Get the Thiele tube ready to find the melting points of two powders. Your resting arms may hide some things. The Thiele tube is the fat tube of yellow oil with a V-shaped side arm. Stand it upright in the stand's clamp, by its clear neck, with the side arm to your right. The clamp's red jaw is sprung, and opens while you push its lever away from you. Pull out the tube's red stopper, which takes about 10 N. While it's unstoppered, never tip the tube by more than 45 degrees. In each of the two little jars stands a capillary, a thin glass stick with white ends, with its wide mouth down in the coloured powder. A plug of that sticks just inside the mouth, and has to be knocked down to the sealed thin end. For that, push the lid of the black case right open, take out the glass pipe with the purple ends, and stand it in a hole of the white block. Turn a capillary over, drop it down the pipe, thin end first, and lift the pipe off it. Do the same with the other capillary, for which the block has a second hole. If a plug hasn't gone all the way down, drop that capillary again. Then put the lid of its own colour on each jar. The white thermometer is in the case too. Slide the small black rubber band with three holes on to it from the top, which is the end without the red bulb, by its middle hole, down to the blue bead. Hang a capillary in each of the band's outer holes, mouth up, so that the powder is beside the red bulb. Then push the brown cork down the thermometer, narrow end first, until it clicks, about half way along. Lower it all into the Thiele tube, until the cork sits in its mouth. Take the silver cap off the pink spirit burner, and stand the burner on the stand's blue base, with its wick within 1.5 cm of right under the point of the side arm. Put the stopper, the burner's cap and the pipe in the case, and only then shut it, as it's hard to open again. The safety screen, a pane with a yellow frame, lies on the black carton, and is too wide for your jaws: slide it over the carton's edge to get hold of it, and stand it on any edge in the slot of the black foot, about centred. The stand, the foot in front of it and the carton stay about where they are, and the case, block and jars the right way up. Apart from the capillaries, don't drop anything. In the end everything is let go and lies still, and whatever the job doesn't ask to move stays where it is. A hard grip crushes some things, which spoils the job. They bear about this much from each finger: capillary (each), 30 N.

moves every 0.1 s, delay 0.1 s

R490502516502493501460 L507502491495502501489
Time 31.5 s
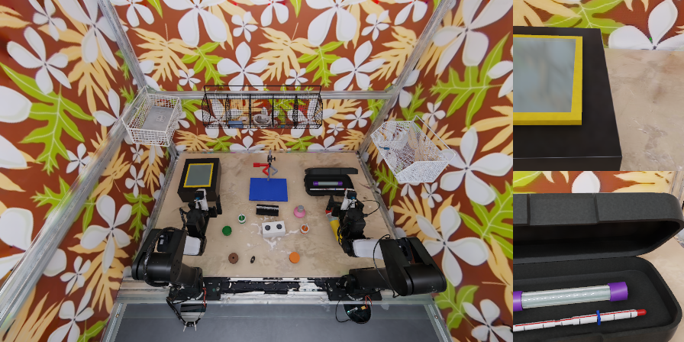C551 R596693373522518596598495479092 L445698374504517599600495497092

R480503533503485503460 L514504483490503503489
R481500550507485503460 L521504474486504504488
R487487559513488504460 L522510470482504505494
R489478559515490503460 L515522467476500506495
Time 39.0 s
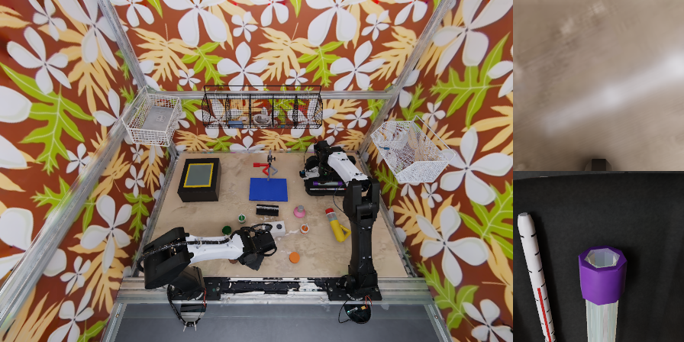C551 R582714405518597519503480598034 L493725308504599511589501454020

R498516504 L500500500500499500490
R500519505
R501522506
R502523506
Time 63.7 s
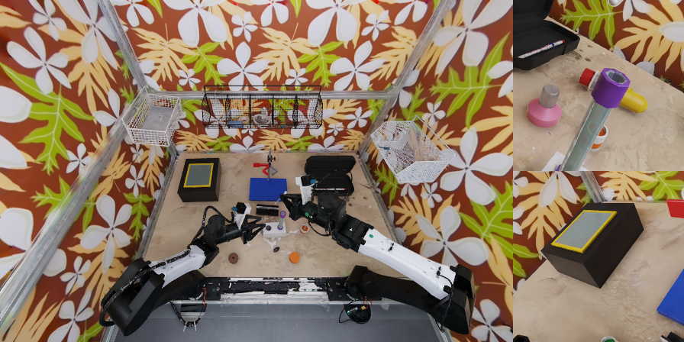C551 R519653348430531564571531563003 L507687334592516535538473412038

R507522487510488465500 L525495511528509510500
R505524488505490472500 L521492510521507506500
R503522490503493481500 L513490508514504502500
R502517494504495488500 L508489506510502500500
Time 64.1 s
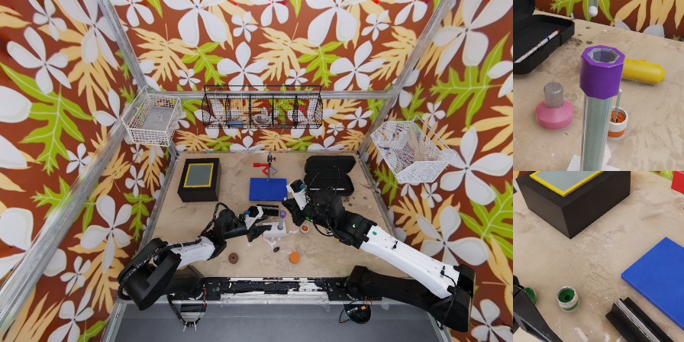C551 R520662344434548558569506572003 L513690336593519530532495405038

R502507497504498494500 L505487504507501499500
R501504498503499497500 L504486504505501498500
L504487504504500498500
R500496500 L504487504503500498500
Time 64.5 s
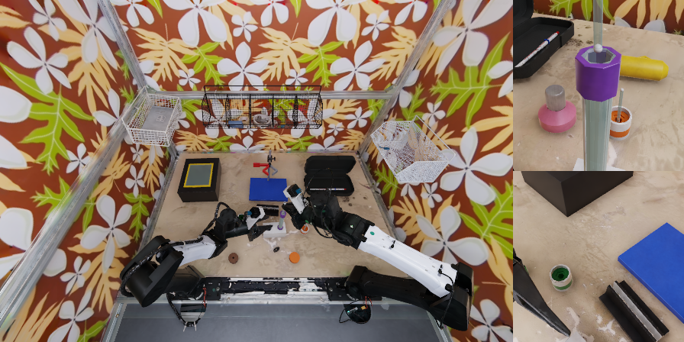C551 R520665344436551557567501574003 L513690336594519530531498405038

R500496500 L503489503503500498500
R500496500 L502493502
R500496499 L500496500
R500496499 L500497500
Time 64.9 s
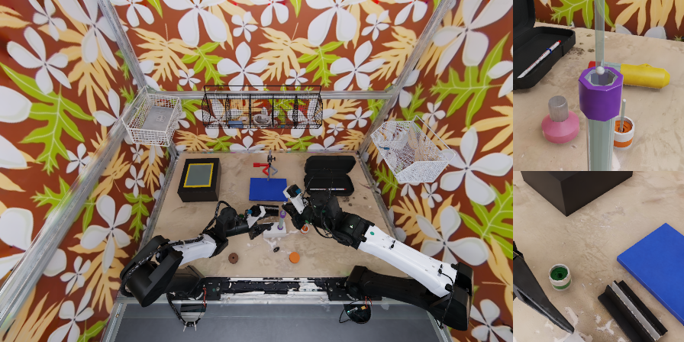C551 R520665344436551558567501574003 L514688337594517530530500405038

R500496500 L500497501
R501496501 L500498501
R500497501 L500498501
hold
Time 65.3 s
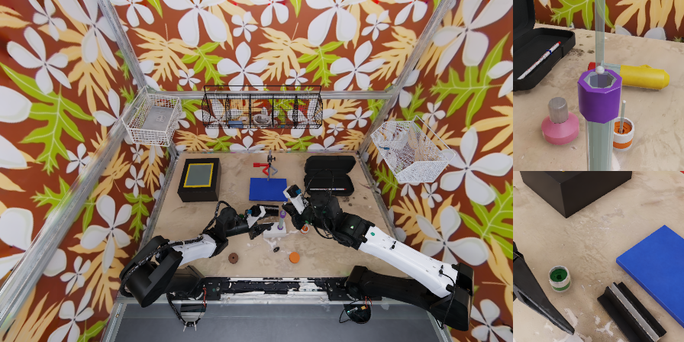C551 R520664344436550558567500574003 L514687337594517530530500405038

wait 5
R501504500 L510501502500501500500
R501507501 L521501505500503500500
R502511501 L527503507
R501512501 L525508508
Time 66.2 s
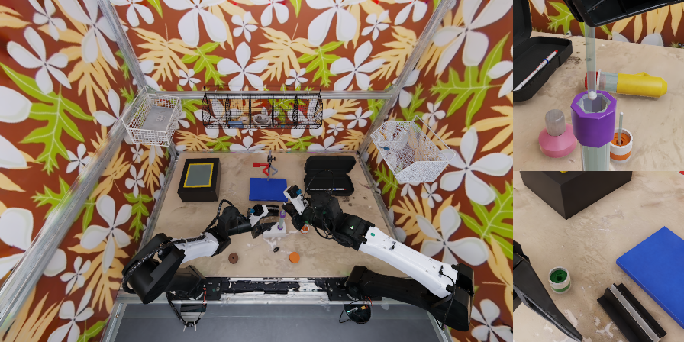C551 R520666344436550558567500574003 L520686338595515527527501404038

R500508500 L520510506
R500504500 L519509506
L512508506
L506507505
